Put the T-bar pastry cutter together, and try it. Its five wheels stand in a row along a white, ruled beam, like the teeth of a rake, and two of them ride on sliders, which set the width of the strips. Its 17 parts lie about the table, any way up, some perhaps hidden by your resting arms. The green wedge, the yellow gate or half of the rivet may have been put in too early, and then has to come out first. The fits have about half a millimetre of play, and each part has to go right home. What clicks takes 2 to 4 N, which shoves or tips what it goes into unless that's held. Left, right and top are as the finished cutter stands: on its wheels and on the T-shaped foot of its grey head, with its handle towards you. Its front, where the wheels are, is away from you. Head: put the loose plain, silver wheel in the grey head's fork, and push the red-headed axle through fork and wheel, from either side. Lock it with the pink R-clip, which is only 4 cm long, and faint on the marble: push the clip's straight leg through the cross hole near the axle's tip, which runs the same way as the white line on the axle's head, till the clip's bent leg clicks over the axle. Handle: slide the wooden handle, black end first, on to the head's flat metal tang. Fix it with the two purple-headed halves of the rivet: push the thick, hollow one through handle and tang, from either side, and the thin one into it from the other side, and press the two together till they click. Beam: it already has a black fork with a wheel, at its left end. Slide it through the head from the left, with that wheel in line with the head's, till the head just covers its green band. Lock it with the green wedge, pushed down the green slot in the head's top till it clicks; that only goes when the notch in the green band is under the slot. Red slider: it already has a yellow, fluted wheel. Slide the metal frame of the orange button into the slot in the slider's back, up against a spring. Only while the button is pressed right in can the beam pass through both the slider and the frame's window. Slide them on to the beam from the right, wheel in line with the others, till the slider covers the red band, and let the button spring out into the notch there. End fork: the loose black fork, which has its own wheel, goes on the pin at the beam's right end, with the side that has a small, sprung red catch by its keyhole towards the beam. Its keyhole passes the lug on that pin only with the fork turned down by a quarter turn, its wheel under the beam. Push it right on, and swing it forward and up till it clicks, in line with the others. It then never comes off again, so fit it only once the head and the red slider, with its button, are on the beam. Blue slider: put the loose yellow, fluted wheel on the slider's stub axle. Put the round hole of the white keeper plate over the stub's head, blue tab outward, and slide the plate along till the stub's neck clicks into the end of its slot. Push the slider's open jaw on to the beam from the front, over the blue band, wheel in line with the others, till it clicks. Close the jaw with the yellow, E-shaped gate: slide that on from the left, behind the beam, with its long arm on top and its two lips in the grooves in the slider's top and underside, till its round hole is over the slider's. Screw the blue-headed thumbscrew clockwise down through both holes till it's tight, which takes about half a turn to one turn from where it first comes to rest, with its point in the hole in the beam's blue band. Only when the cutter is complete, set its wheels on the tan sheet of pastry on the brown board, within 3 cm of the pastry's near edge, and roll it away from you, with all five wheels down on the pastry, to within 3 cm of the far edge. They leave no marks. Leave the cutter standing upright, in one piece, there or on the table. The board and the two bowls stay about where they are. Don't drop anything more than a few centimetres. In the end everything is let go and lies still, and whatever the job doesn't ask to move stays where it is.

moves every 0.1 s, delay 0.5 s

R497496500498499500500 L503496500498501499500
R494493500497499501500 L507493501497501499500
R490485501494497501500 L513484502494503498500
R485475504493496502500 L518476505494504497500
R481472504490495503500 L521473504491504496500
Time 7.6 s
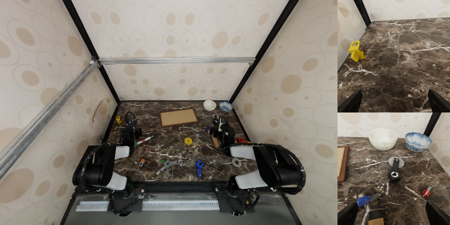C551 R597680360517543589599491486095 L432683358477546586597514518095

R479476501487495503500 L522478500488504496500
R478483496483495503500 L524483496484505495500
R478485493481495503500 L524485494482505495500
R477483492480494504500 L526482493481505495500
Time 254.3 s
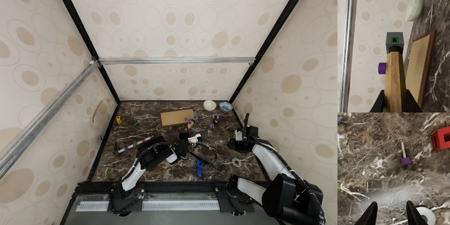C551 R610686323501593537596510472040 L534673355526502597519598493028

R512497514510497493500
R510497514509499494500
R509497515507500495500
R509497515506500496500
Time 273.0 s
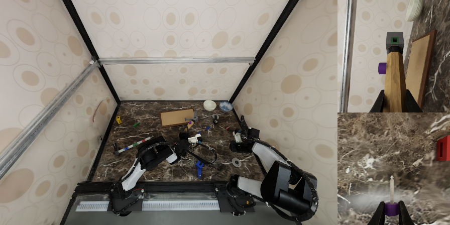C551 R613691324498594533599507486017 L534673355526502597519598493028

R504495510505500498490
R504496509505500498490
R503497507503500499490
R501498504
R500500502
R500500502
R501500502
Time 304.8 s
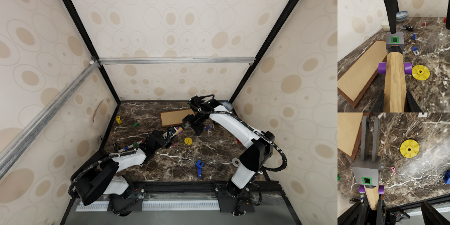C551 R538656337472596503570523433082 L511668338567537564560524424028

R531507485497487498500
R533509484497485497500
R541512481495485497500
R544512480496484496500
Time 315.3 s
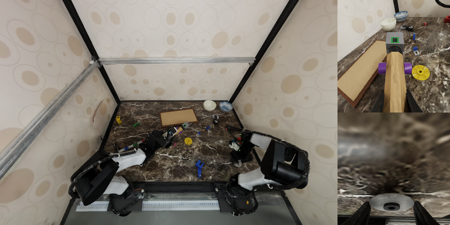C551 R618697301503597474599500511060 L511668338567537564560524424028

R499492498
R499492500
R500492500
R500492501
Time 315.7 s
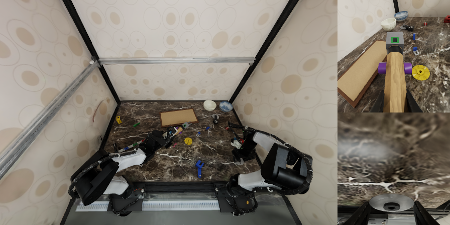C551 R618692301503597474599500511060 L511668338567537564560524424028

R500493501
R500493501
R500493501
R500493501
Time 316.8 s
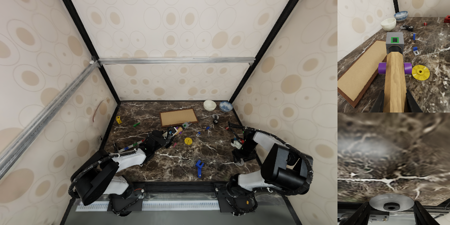C551 R618690301502596473599501511060 L511668338567537564560524424028

hold
R496497505500504500500 L500500500504502501490
R493495509500509500500 L500500500508504502490
R486492515500516500500 L500499500514508504490
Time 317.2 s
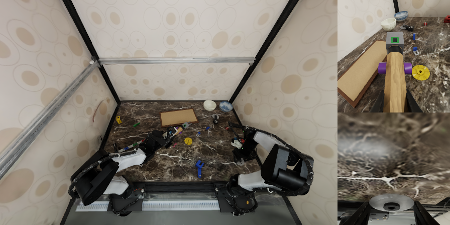C551 R617690300502596473599501511060 L511668338567537564560524424028

R480492519499522501500 L499502499518511506490
R475493520498526503500 L500502499521513507490
R473493519497528504500 L501500498523514507490
R471493518497530504500 L503497497525515506490
R470492518497530504500 L503495496526516506490
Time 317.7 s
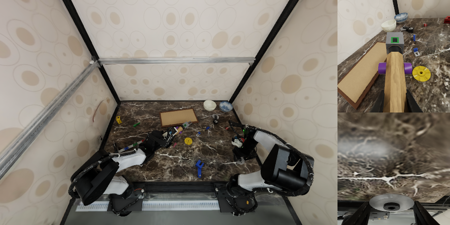C551 R617687303503597475600499507060 L511666338568533565558529424028

R469492518497531504500 L503495496527517506490
R470492518497531504500 L502494495527517506490
R470493519496531504500 L502494494527517506490
R469493519496531504500 L502495492526517506490
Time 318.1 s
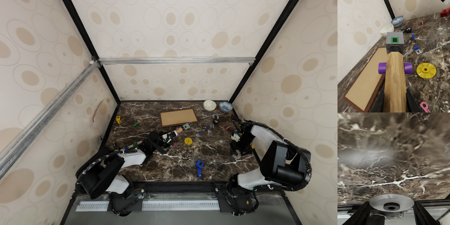C551 R611684311496597476599500485060 L510668339573527563547547425028

R469493520496531504500 L503496492526517507490
R468492520496531503500 L503498492526517507490
R468492520496531503500 L502499492525517507490
R467493520496531503500 L503499493525517507490
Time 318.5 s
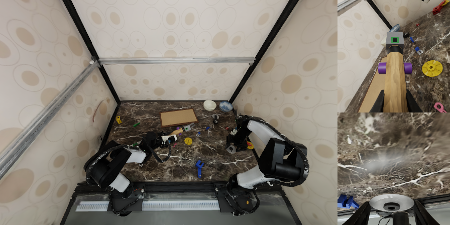C551 R603680318489597479591502460060 L510667340580517557534566433028

R467493520496531504500 L503497494526517507490
R466494521496531504500 L503497494526517507490
R464493521497531503500 L502499493525517507490
R463494522497531503500 L502502493524517507490
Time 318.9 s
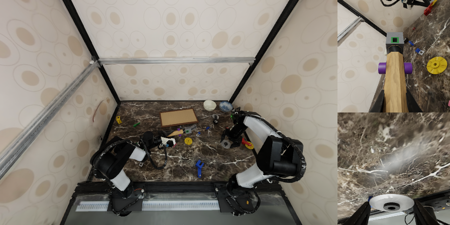C551 R594675325482597483578503437060 L510667339587510549520582447028

R460494521497530503500 L502504493523516507490
R462495522498528503500 L501506493521515507490
R468499518498523502500 L501507493516512506490
R473501513499518502500 L500508494511510505490
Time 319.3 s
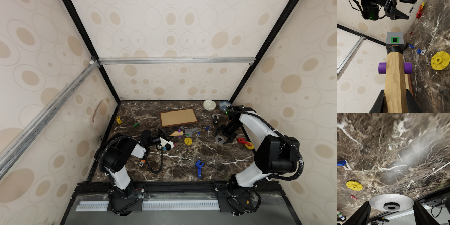C551 R585671331476596488559504419060 L510665339592505538508594467028

R476504510499513502500 L500510495506508505490
R477504508500510502500 L500512496503506505490
R479503508500508502500 L499513497500505504490
R483503508501506501500 L499514498498504504490
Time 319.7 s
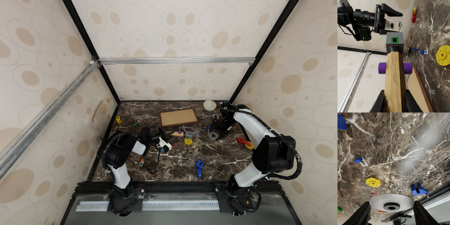C551 R573668335473596493539504408060 L511663338596502526501600491028

R485503508501505501500 L499513499497503504490
R489503508501504501500 L499514499496502503490
R489503508501503501500 L498514499494502503490
R489503507501503501500 L498513499494501503490
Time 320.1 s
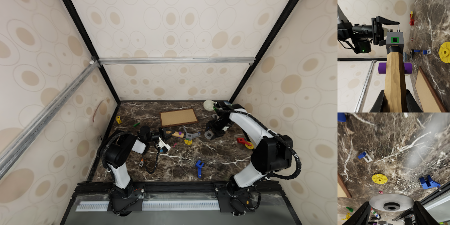C551 R567667335472596494530502405060 L511663337598502521498600502028

R487504507 L498513500494501503490
R488504507 L498513500494501502490
R491504507 L498512500493501502490
R494504508 L499512500493501502490
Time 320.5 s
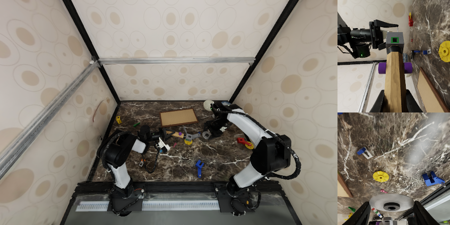C551 R565667335472596494528502404060 L511662337598502519497600505028

R495504508 L499512500493501502490
R495504508 L499512500493501502490
R495504508 L499512500493501502490
R495504508 L499512500493501502490
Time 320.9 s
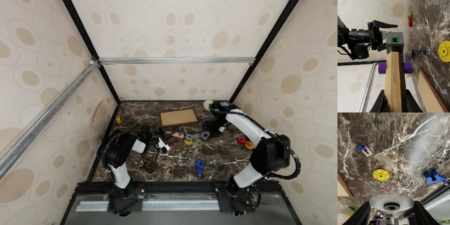C551 R562667334472596494527502404060 L511663337598502519497600505028

R496504507 L499511500494501502490
R497504505 L499509499495501502490
R498502503 L499505499497500501490
R498501501 L500503499
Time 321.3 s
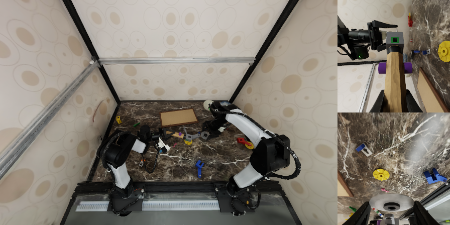C551 R562667335472596494526502404060 L511663337598502519497600505028

hold
hold
hold
hold
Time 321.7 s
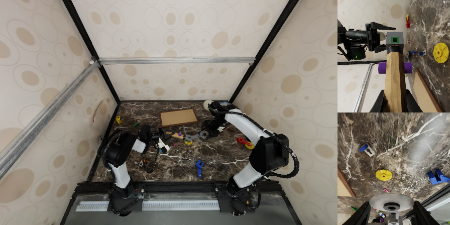C551 R561668336472596496526503403060 L511665337598505518495600500028

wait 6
R499500498
R497500497
R496500495500500501500
R496500494
R498500494
R500500494
R501499495
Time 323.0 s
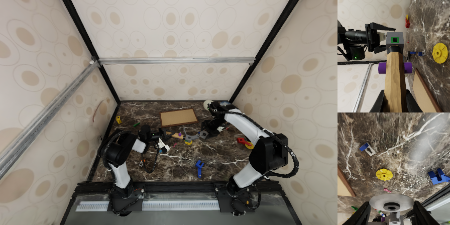C551 R561668336471596495526503403060 L511665337598505518495600500028

R501499495
R501498496
R501497496
R501497497
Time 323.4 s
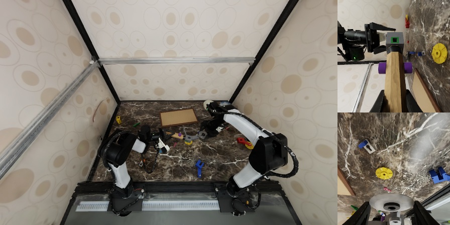C551 R559668336471595495526503403060 L511666337598505518495600500028

R501497496
R501497497
R501497497
R501497497
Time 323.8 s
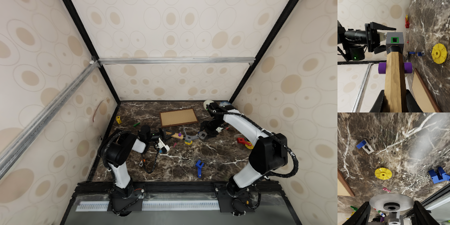C551 R559669335471595495526502403060 L511666337598505518495600500028

R501497497
R501497497
R501497497
R501498498
R500499498
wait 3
R500500499
R499500499499500501500
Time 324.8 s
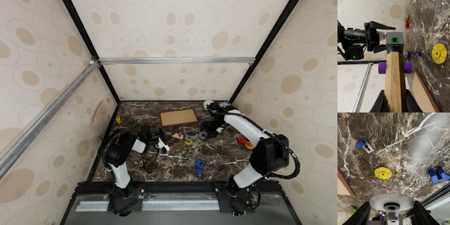C551 R559668335470595495526503403060 L511666337598505518495600500028

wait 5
R498501499
R497501498
R497501498
R498501498
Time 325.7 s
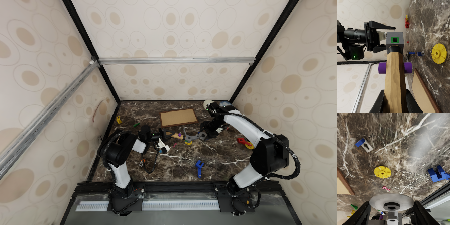C551 R559668335469595495526503403060 L511666337598505518495600500028

hold
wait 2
R498501499
R496501498
R497501498
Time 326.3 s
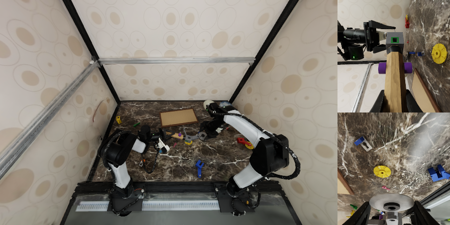C551 R558668334470595495525503403060 L511666337598505518495600500028

hold
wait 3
R497500500
R495499500
R493498499
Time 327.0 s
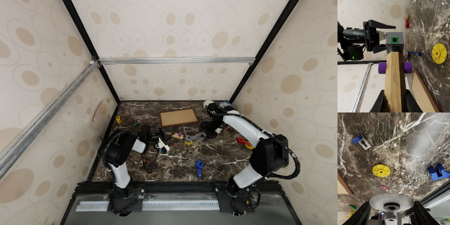C551 R557668334470595494526502403060 L511666337598505518495600500028

R493498499
R495498500
R497498501
R499498502
R500498502
R500498502
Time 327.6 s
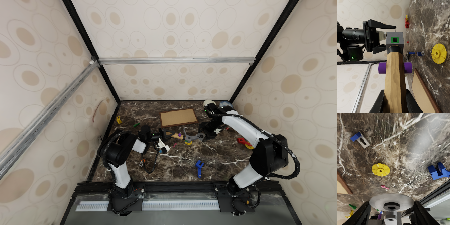C551 R555669333470595493526502403060 L511666337598505518495600500028

R500498502
R500498502
R500498502
R500499502
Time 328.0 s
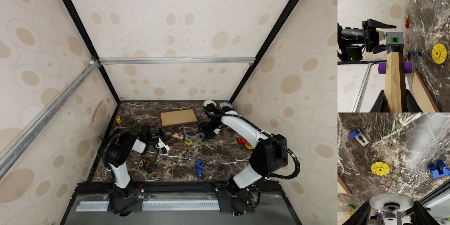C551 R555669333470595493526501403060 L511666337598505518495600500028

R500499502
R500498502
R500498501
R500499501
R499499501
R498498501
R499498501
hold
R500498501
R500498501
R500498501
R500498501
R500498501
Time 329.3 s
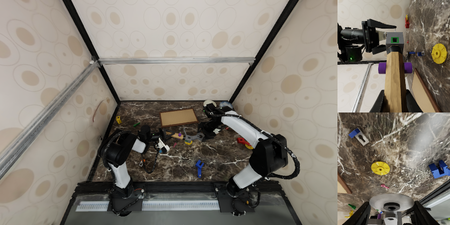C551 R554668333470595494526502403060 L511666337598505518495600500028

R500498501
R500498501
R499498501
R499499501
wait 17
R500499501
R500499501499500500500
hold
hold
R501503498
R501503497
R501503497
R501503497
R501503497
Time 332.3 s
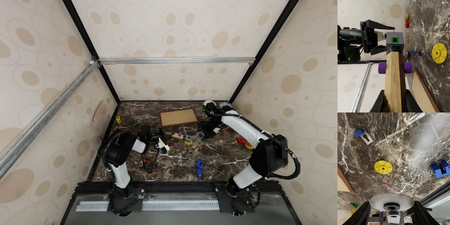C551 R554667334470595496525504403060 L511666337598505519495600500028

R501503497
R501503497
R501503498
R501504498
R501503498
R501503498
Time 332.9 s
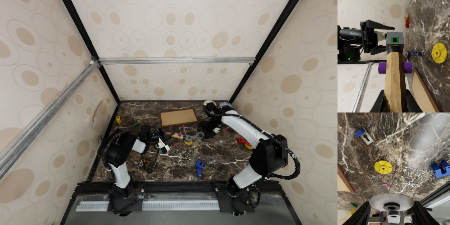C551 R554667334470595496525504403060 L511666337598505519495600500028

R501503498
R502505497
R503506496
R504507496
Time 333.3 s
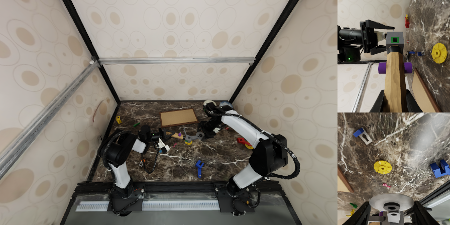C551 R554667334470595495525503403060 L511666337598505519495600500028

R503506495
R503506495
R502506496
R503505496
R502505496
R502505496
R502505496
R503505496
R503505496
R502504497
R501502499
R502502499
R502502499
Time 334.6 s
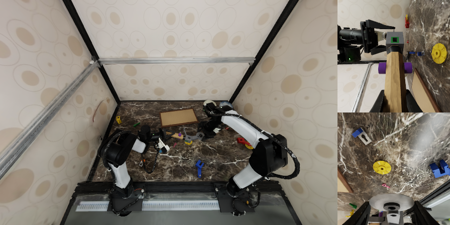C551 R554668333470595494526502403060 L511666337598505518495600500028

R502502499
R502502499
R502502499
R502502499
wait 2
R501499502
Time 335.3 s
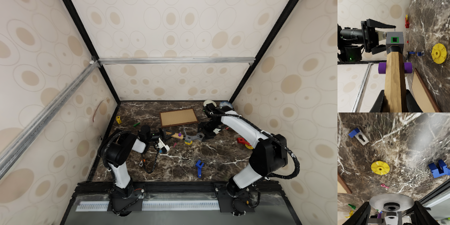C551 R554668333470595493526501403060 L511666337598505518495600499028

R501499502
R500498503
R500498503500500500500
R499497503
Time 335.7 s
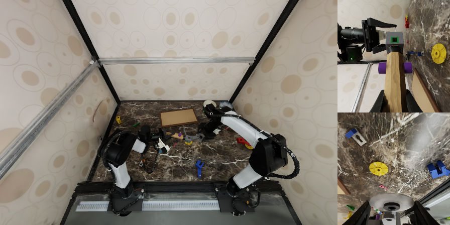C551 R555669332470595492526501403060 L511666337598505519495600499028

R499497503
R499497503
R499497502
R499497503
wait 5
R500502499
R501502499
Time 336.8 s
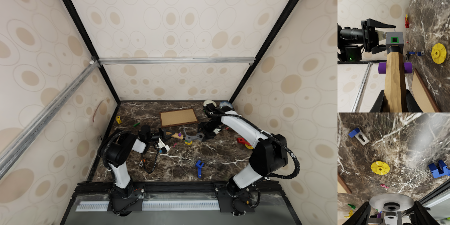C551 R554668333470595493526502403060 L511666337598505519495600499028

hold
hold
R498501499
R496501499499500500500
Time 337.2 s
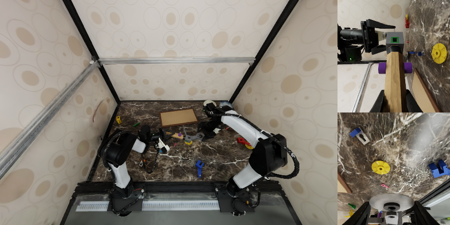C551 R554668333470595493526501403060 L511666337598505519495600500028

R496501499
R497501499
R497500499
R498500499
R498500499
R497500499
R497500499
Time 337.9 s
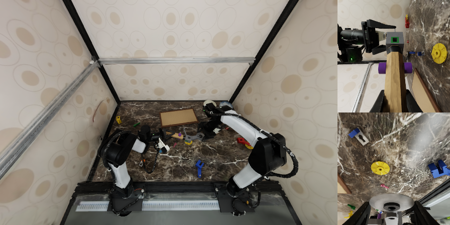C551 R554668333470595492526501403060 L511666337598505519495600500028

R498500499
R498500499
R498500499
R497500499
R497500499
R498500499
R497499499
R497499499501500500500
R497499499
R497499499
R497499499
R497499499
R497499499
R498499499
R498499500
R498498500
R498498500
R498498500
R498498500
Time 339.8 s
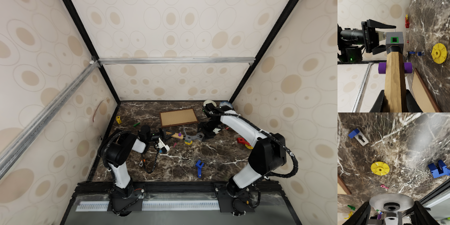C551 R554668333471595492526500403060 L511666337598505519495600500028

R498498500
R498498500
R497499499
R497499499499500501500
R497499499
R497499499
R497499499
R497499499
R497499499
R497499499
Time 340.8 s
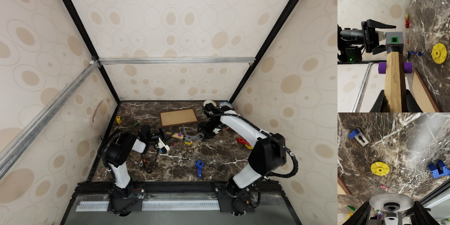C551 R554668333471595492525500403060 L511666337598505518495600500028

R497499499
R497499500
R497499500
R497499500
R498500500
R498500500
R498500500
R498500500
R498500500
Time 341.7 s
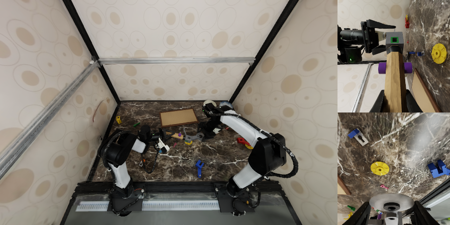C551 R554668333471595492526500403060 L511666337598505518495600500028

R498500500
R498500500
R498499500
R498499499
R498499499
R498500498
R498500499
R498500499
R498500499
R498500499
R498500499
R498500499
R498500499
R498500499
R498500499
R498500499
R498500499
R498499499501500500500
R497499499
R497499499
R498499499
R498499500
R498499500
R498499500
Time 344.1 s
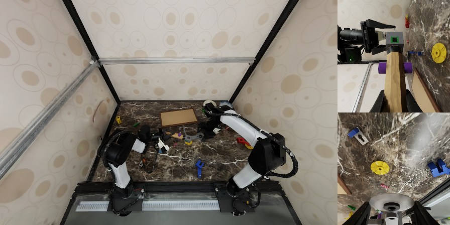C551 R554668333471595492525500403060 L510666337598505518495600500028

R498499500
R498499499
R498499500
R498499500
R498498500
R498498500
R498498500
R498498500
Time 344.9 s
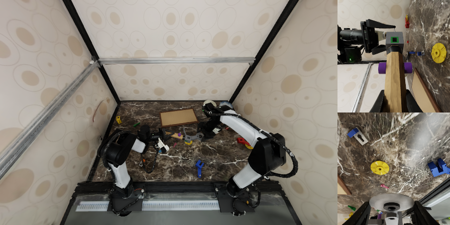C551 R554668333471596492525500403060 L510666337598505518495600500028

R498499499
R497499499
R497499499
R497499499
R497499499
R497499499
R497498499
R497498499
R497498499
R497498499
R497499499
R497498499
R497498499
R497498499
R497498499
R497498499
R497498499
R497498499
R497498499
R497498499
R497498499
R497498499
R497499499
R497498499
R497498499
R497498499
R497498499
R497499499
R497498499
R497498499
R497498499
R497498499
R497498499
R497498499
R497498499
R497498499
R497498499
R497498499
R497498499
R497498499
R497498499
R497498499
R497499499
R497498499
R497498499
R497498499
R497498499
R497498499
R497498499
R497498499
R497499499
R497499499501500502500
R497499499
R497499499
R497499499
R497499499
R497499499
R497498499
R497498499
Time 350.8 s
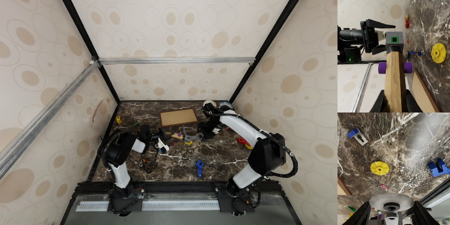C551 R554668332472596492524499403060 L510666337598505518495600499028

R497498499
R497498499
R497498499
R497498499
R497498499
R497498499
R497498499
R497499500500500503500
R497499499500500503500
R497499499500500503500
R497499499500500503500
R497499499500500503500
R497499499500500503500
R497498499500500503500
R497498499500500503500
R497498499500500503500
R497498499500500503500
R497498499500500503500
R497498499500500503500
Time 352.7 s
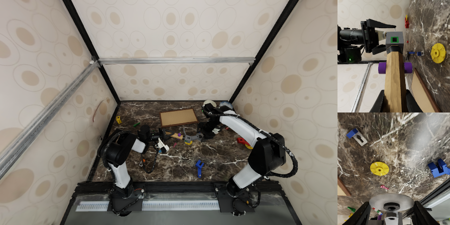C551 R554669332472596492524499403060 L510666337598505518495600499028

R497498499500500503500
R497498499500500503500
R497498499499500503500
R497499499498500504500
R497498499499500504500
R497498499499500504500
R497499499499500504500
R497499499498500504500
R497499499498500504500
R497498499499500504500
R497498499499500504500
R497498499498500504500
R497499499498500504500
R497498499499500504500
R497498499499500504500
R497499499498500504500
R497499499498500504500
R497498499499500504500
R497499499498500504500
R497498499499500504500
R497499499498500504500
R497499499498500504500
R497498499499500504500
R497498499499500504500
R497499499498500504500
R497499499498500504500
R497499499498500504500
R497498499498500504500
R497498499499500504500
R497499499498500504500
R497498499499500504500
R497498499499500504500
R497499499498500504500
R497499499498500504500
R497498499499500504500
R497498499499500504500
R497499499498500504500
R497499499498500504500
R499498500500500502500
R501498501501500500500
R501498501
R501498501
R501498501
R501498501
R501497501
R501498501
R501498501
R501498501
R501498501
R501498501
R501498501
R501498501
R501498501
R502498501
R504499501500500501500
R505500501499500502500
R507500501499500503500
R506500501
R505501500
R505502499
R505502499
R505502499
R505502499
R505502499
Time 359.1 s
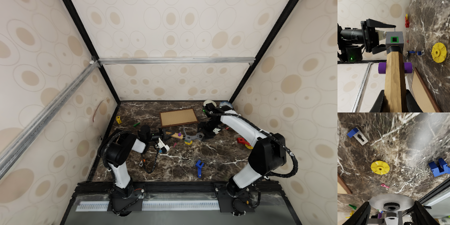C551 R554668333469595492525500403060 L511666337598505519495600500028

R505501499
R505501499
R505501499
R505501499
R505501499
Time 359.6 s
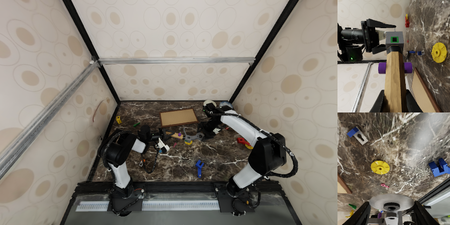C551 R554668333468594492525500403060 L511666337598505519495600500028

R505501499
R505501500499499498500
R505501500499498499500
R506501500499499501500
R506501501498500502500
R506502501498503500500
R506502501498506498500
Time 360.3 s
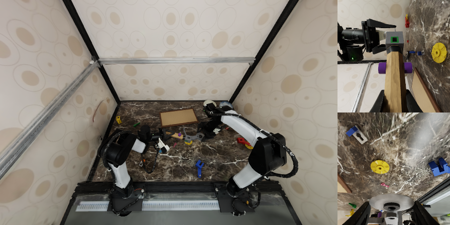C551 R554668333467594492525500403060 L511666337598505519495600500028

R506503500499506494500
R507503501500507492500
R507502502501504489500
R508503503502501487500
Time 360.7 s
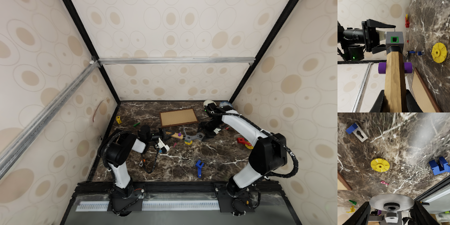C551 R554668333463593491525501403060 L511666337598505519495600500028

R508503503503497488500
R508502504503495490500
R508501504502494493500
R508502504501493495500
